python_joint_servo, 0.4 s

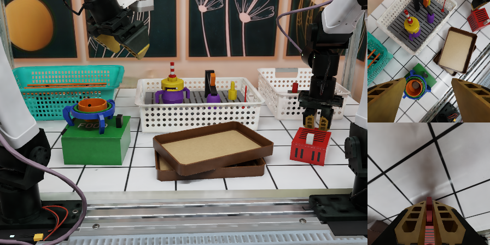R joints -1 99 61 -51 0 27, 293 -313 33, 1 0 -100, -47 -88 0, 9. L joints -28 76 81 -68 9 18, 254 138 241, 32 -35 -88, -75 -66 -1, 79. Camera -572 51 403, 93 -4 -37, -4 -100 0
right.servo_j([-0.011, 1.727, 1.062, -0.897, -0.002, 0.465])
right.gripper.move(0.009)
left.servo_j([-0.492, 1.322, 1.410, -1.186, 0.163, 0.311])
left.gripper.move(0.079)

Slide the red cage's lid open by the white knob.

right.servo_j([-0.008, 1.727, 1.078, -0.921, -0.002, 0.467])
right.gripper.move(0.000)
left.servo_j([-0.724, 1.584, 1.528, -0.929, 0.168, 0.517])
left.gripper.move(0.034)
